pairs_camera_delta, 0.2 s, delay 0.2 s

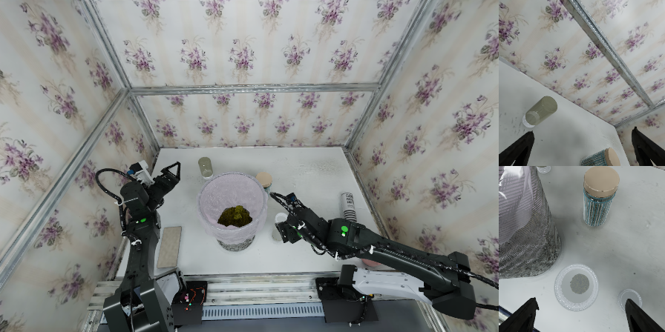R 139 194 722, -32 -1 95, 89 -35 29, 81. L -289 16 757, 25 -69 68, 66 -39 -64, 92. Camera 878, 0 -64 -77

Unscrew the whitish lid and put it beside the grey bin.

R: position x=-12 y=+4 z=+24 rotation rx=-0.5 ry=-0.9 rz=-1.3 grip=+1 | L: position x=+0 y=+0 z=+0 rotation rx=+0.1 ry=-0.1 rz=+0.0 grip=+1
